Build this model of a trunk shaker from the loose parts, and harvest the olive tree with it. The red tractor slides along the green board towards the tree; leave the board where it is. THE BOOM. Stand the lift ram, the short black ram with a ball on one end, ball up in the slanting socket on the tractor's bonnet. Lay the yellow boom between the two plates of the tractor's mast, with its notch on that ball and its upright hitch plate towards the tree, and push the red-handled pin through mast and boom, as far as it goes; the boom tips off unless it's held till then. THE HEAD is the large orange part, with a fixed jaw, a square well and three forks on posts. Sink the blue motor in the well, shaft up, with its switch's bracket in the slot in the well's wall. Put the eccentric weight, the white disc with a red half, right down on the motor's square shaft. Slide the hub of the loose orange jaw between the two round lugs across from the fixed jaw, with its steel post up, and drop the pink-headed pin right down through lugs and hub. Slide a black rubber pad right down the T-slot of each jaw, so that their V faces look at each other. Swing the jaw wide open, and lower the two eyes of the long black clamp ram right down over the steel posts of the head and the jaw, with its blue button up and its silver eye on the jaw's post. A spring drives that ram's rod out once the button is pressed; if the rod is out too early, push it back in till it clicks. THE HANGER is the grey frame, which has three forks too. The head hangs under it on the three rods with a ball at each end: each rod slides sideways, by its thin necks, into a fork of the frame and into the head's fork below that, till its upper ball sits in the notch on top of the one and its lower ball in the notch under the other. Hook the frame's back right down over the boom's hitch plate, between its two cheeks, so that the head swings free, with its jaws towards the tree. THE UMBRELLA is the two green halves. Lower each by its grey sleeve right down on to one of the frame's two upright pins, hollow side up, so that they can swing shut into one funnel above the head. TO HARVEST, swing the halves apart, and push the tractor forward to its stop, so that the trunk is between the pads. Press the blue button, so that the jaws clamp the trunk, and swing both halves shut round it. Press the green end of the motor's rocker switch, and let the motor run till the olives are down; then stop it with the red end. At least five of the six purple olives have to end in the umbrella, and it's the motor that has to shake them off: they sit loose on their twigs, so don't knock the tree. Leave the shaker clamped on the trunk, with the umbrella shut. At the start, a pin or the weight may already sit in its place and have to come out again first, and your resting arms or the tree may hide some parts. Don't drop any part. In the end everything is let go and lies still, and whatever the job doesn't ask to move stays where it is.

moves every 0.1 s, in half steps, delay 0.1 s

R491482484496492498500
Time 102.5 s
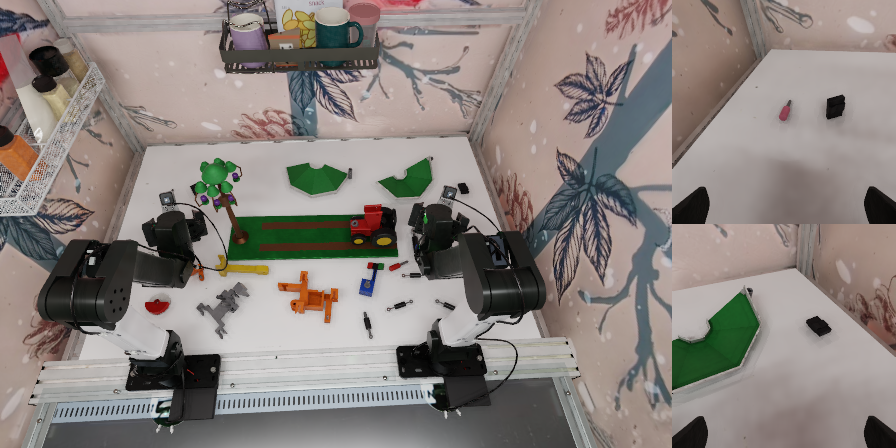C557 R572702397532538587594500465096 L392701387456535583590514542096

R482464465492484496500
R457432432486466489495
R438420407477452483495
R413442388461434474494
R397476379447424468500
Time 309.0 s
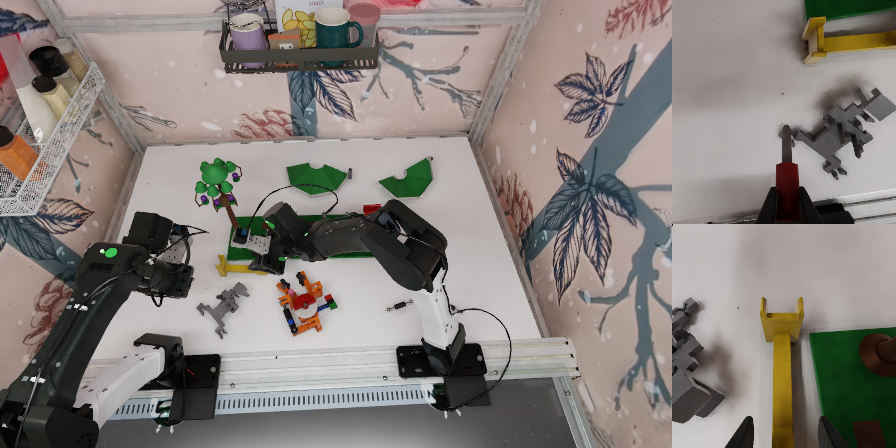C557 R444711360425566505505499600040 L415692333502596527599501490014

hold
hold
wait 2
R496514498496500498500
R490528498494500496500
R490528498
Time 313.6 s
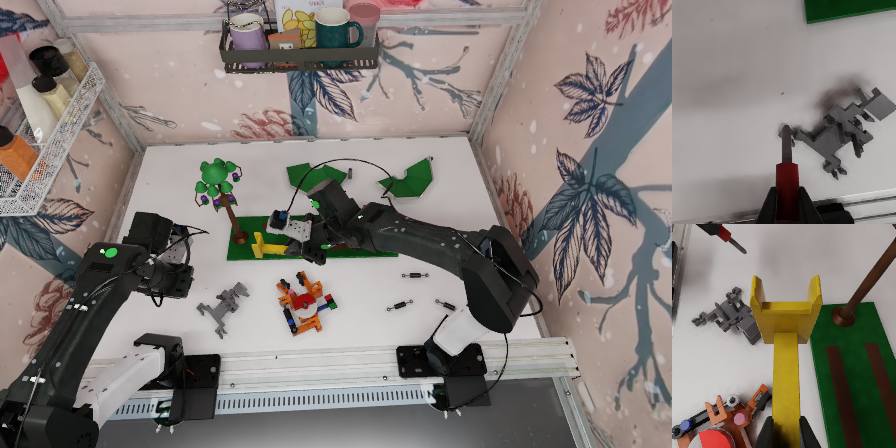C557 R477682352426567508507496600016 L415692333502596527599501490013

R666492453504492498490
R662524455504490498490
R654546457504486500490
R630582466504484502490
R607606473504482504490
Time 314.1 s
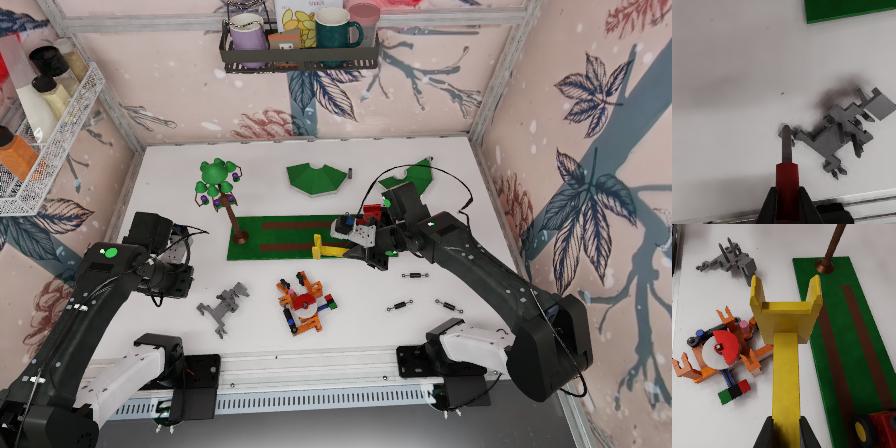C557 R510685351429569515512492599016 L415692333502596527599501490013

R563628483506478506490
R530634497508478508490
R501620512510482510490
R489598524511486513490
R487552529513492513490
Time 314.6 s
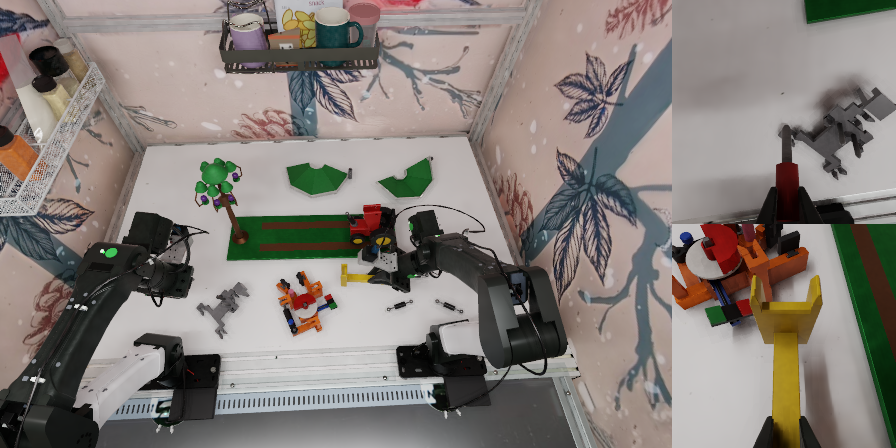C557 R520712348430571504506500600016 L415692333502596527599501490013

R489520524511496513490
R491502512508498510490
R494502502500498510490
R496508494492498508490
R496508492490498508490
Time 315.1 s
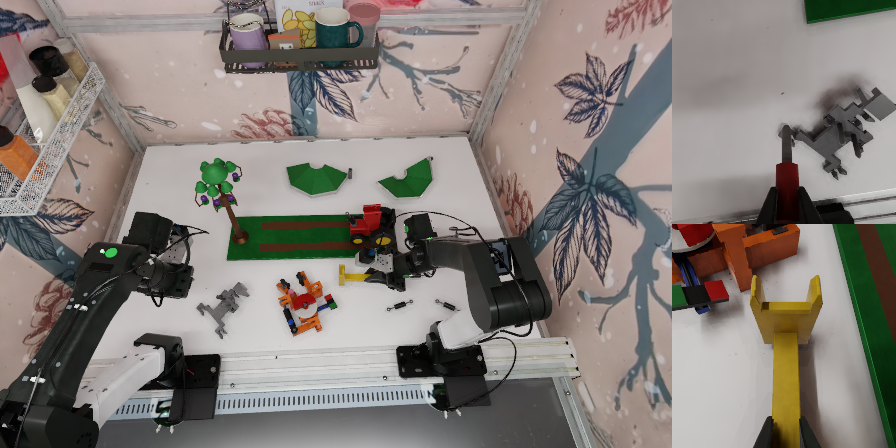C557 R519720352429571504504498600016 L415692333502596527599501490013

R496504496492498508490
R496502498492500508490
R498500496494500508490
R500500494496500506490
R502498492
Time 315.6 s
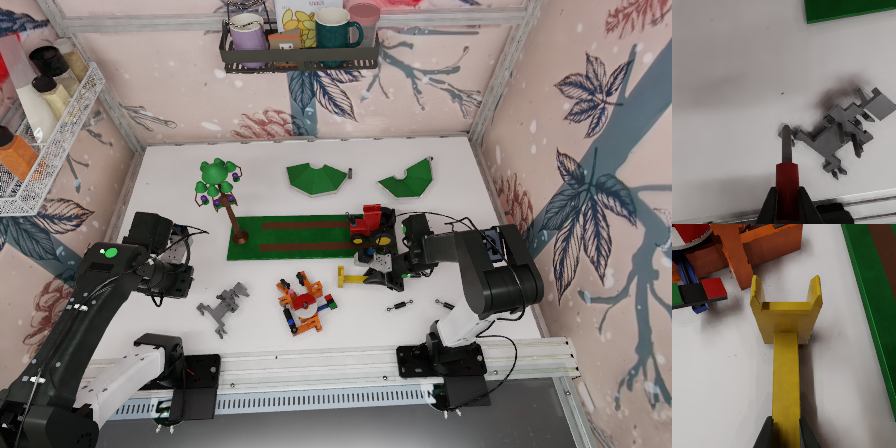C557 R518721352428570501503502600016 L415692333502596527599501490013

R502498492
R502498492
R502498492
R502498492
R500498490
R498498490
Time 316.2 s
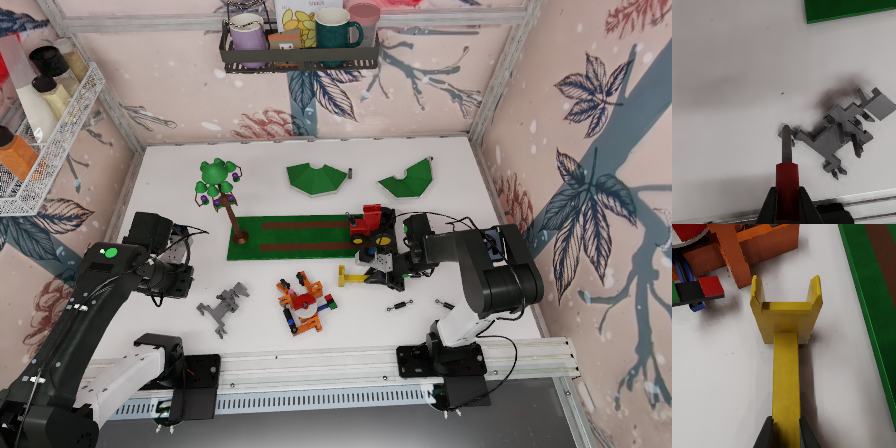C557 R518721353428569502503501600016 L415692333502596527599501490013

R498498490
R498500492
R500500494
R500500496
hold
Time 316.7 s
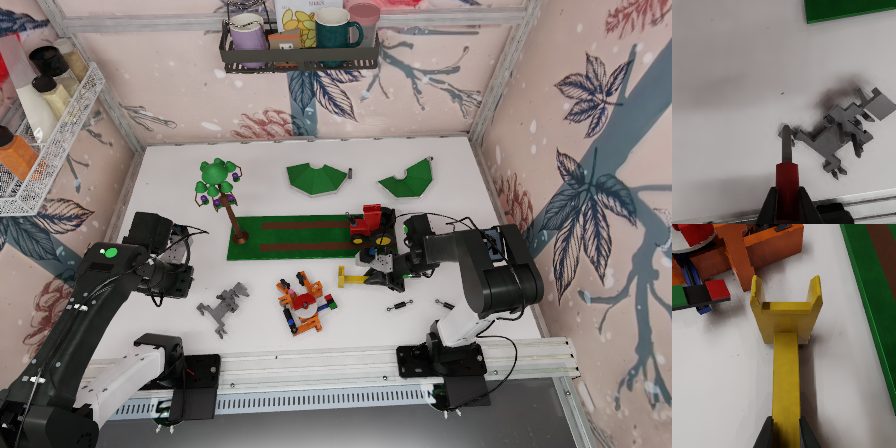C557 R518721352427568501503502600016 L415692333502596527599501490013

hold
hold
hold
R500500502500500500527
R500500500500500500527
R500500502500500500520
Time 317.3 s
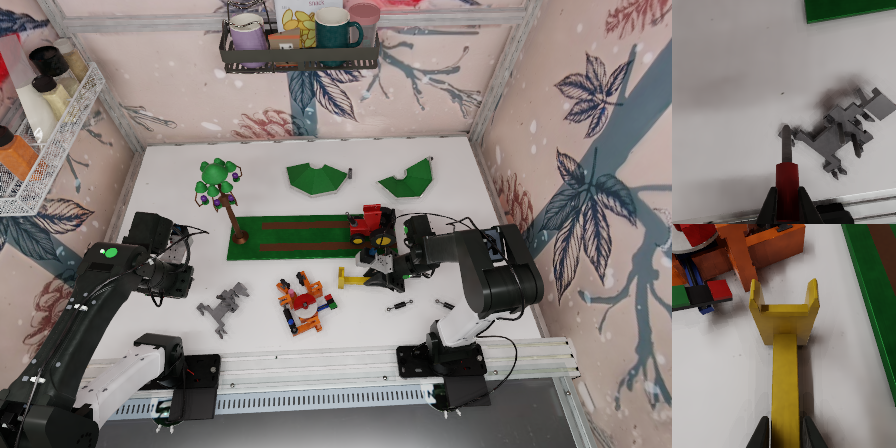C557 R518721352427568500503503600031 L415692333502596527599501490013

hold
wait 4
R506490502506502500500
R510478502512504501500
R518456499510504500500
R524442495508502500500
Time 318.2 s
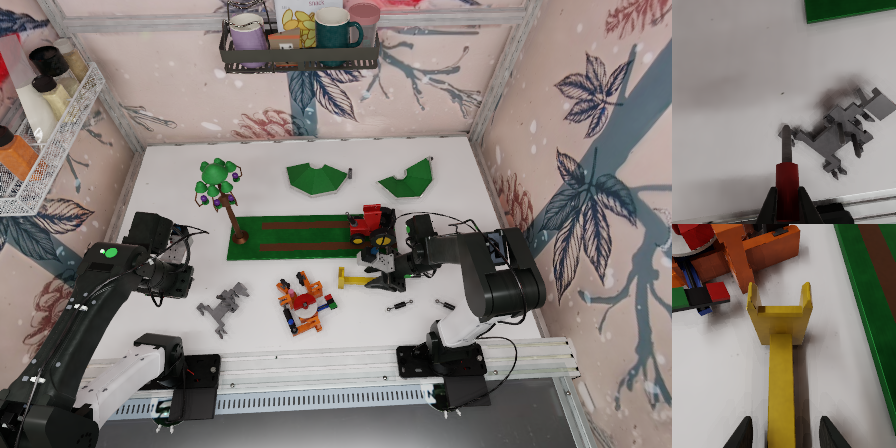C557 R519718353426567505505498600042 L415692333502596527599501490013

R510454492503502472500
R490466496500502446500
R478484495501504432500
R486498503499514426500
R504510508499522434496
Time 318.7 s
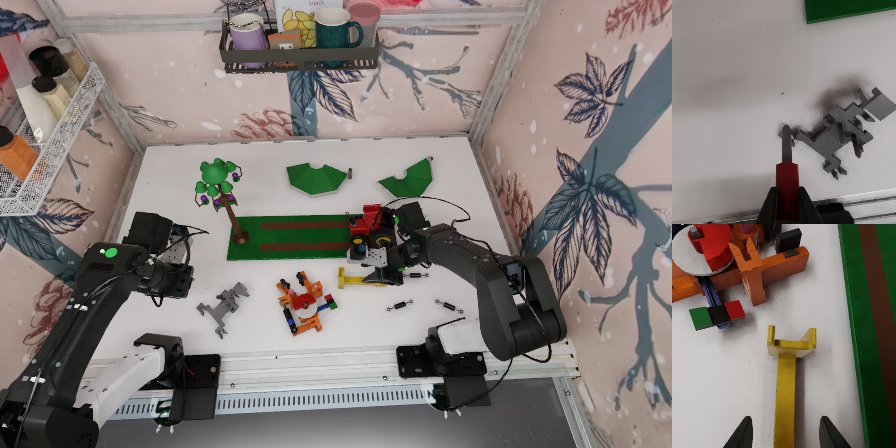C557 R515710350443582504498494600042 L415692333502596527599501490013

R509510514501522444500
R517510515502520460500
R517508515503516474500
R515504513503512484500
R507500512504508490500
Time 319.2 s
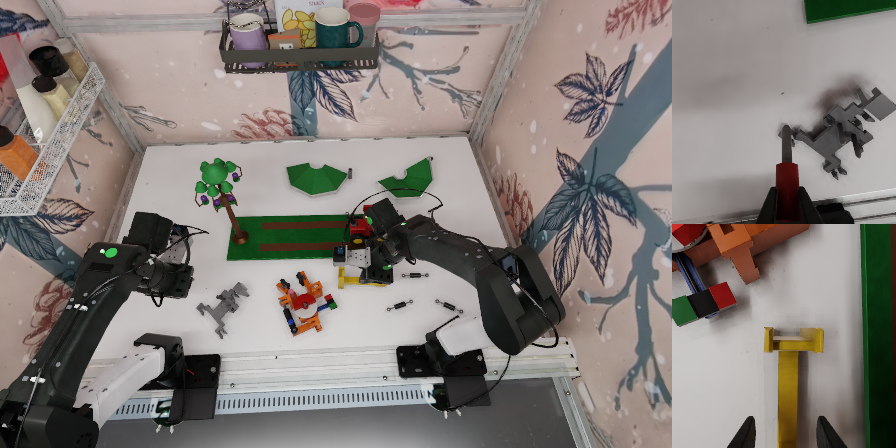C557 R516711351463593506503495600038 L415692333502596527599501490013

R503498512504506494500
R501496512504506496500
R500496510504504496500
R498496508
R498498504
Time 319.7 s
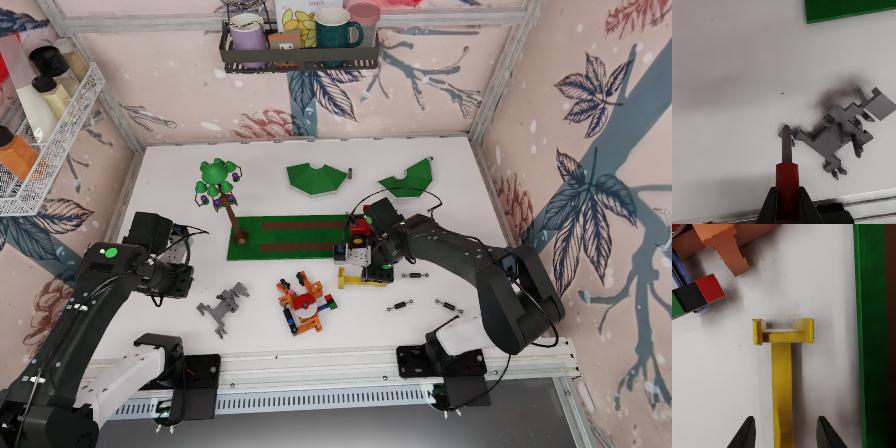C557 R516711352466594508505493600038 L415692333502596527599501490013

hold
hold
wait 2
R496514498496498500500
R492528496494498498500
R490534498492498498500
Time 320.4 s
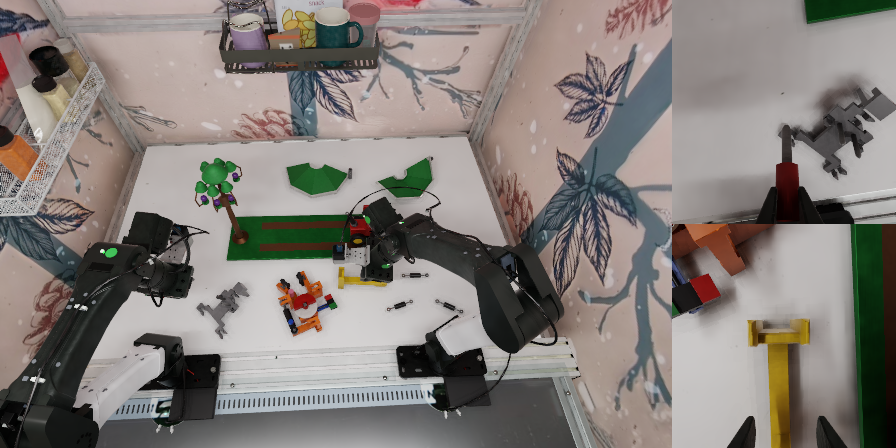C557 R516712352467594508506494600038 L415692333502596527599501490013

R490532500494498498500
R494528500
R494526500496498500500
R494524500
R496526496494498498500
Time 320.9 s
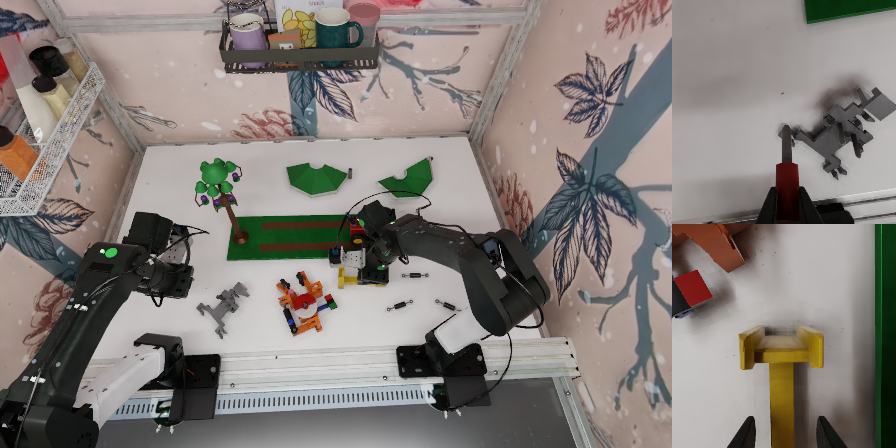C557 R515718352470595503505498600038 L415692333502596527599501490013

R496522496
R496520496496498500500
R498520498496500500500
R498520496
R498514496
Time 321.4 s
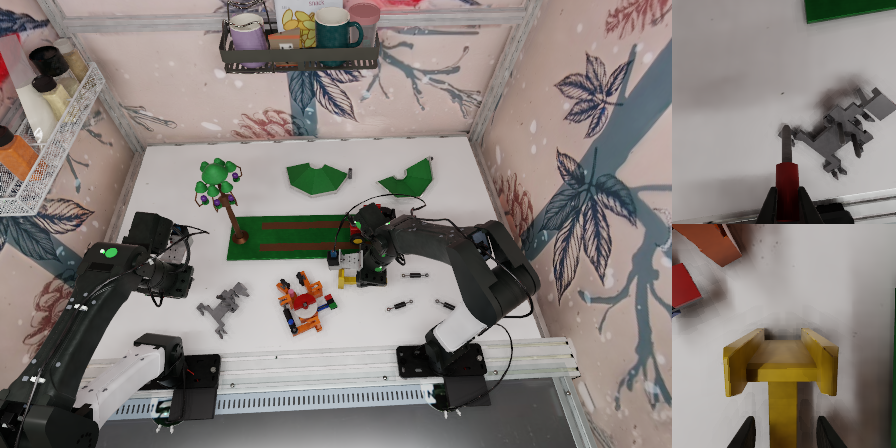C557 R515721352471596501504501600038 L415692333502596527599501490013

R498508496
R498508494
R500508494
R500508492
R502506492
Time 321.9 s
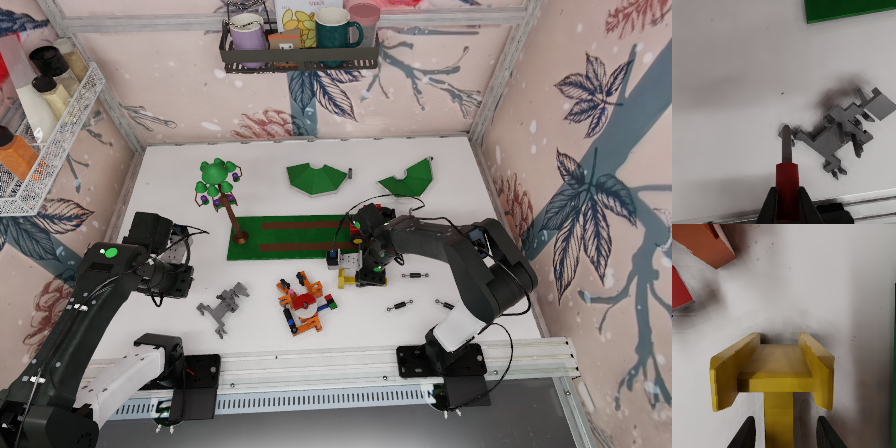C557 R514722353471596501504500600038 L415692333502596527599501490013

R502506492
R500504494
R500502496
hold
hold
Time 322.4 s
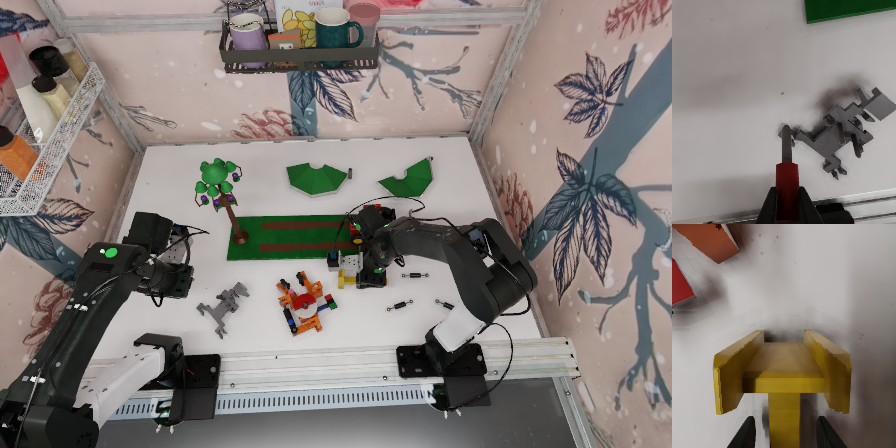C557 R515723352471596500504501600038 L415692333502596527599501490013

hold
hold
R500500500500498500470 L510482494502498492490
R500500500500498500470 L519464489503494484490
R500500500500500498484 L549432486509488468490
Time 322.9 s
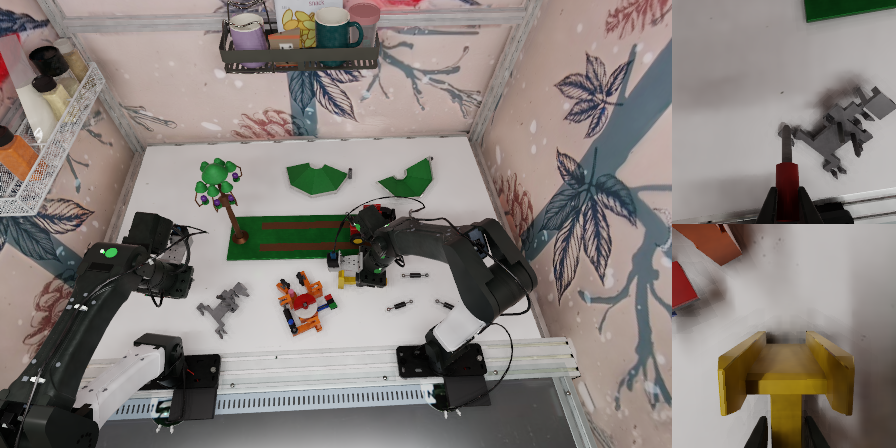C557 R514723352471596500504501600016 L415691332503597526600499490013

R500500500500500498493 L573404487516480455490
R500500500500500498493 L600404493519476441490
R500500500500500498493 L616416497517470433490
R500474502 L626436510513466427490
R500446502 L631440530515460425490
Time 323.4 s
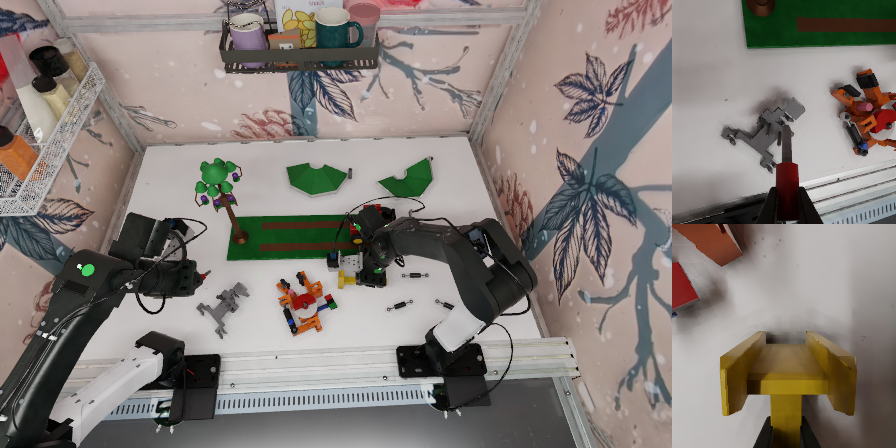C557 R514723351471596500504502600016 L433676329529588538595470496013

R497398522502498500490 L634446548519454423490
R492358538506498502490 L634454558519452423490
R492336554508496502490 L631456570521450423490
R498338552506496500490 L631450580524448421490
R505356558502494496490 L634452584526450421490
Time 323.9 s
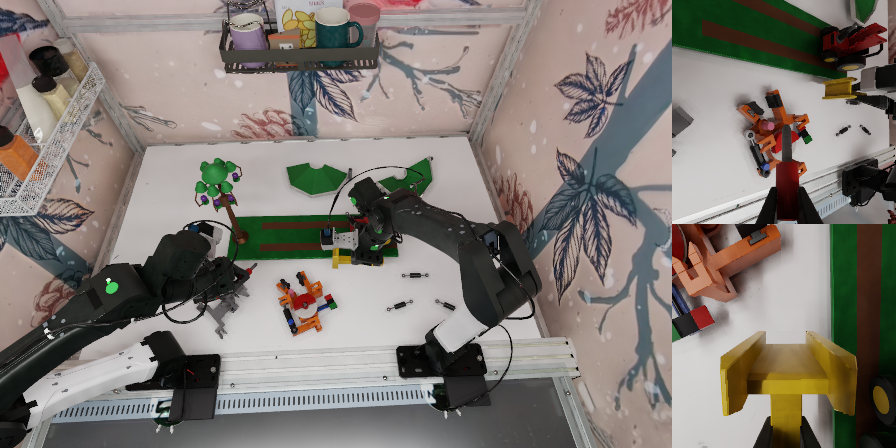C557 R510698361468595504502497600016 L458674333553569550576436508013

R505376566498492492490 L636452584528452421490
R500420590496490492490 L634452584530456421490
R495452610498488492490 L634448582530458419490
R502494592496490492490 L631446580532460419490
R505518570496492494490 L629444576532464419490
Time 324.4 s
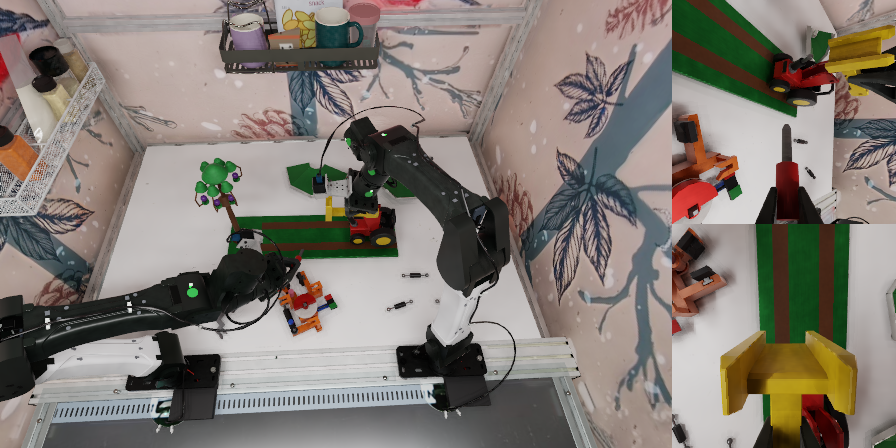C557 R506682381469595505499494600016 L481681343557550564555418515013

R513520533496494496490 L623446572532468421490
R515508517498498496490 L619452569529470423490
R515500513500500498490 L617454565527472427490
R513498513 L619450563527476427490
R513498515 L611460559525480435490
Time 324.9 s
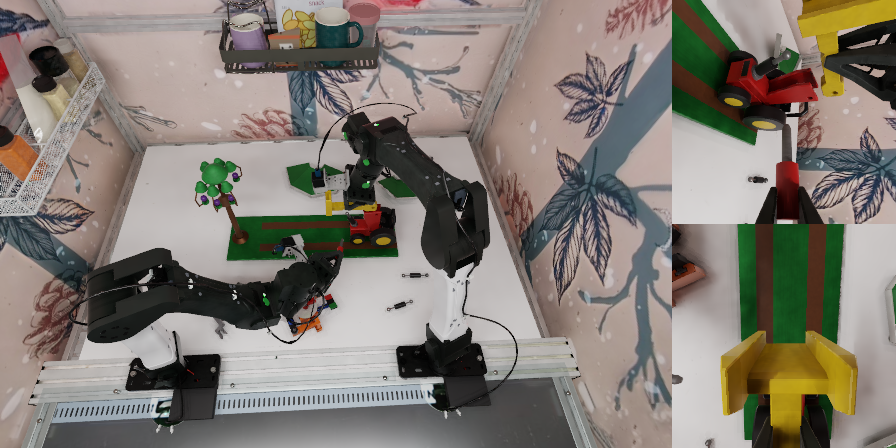C557 R506687386472596500497499600016 L508691356557525579527404511013

R511496513 L602480555521482443490
R510494510 L584492550516486455490
R508494508 L572502547514490463490
R508492508 L542488538511492470490
R510494508 L519478531509494478490
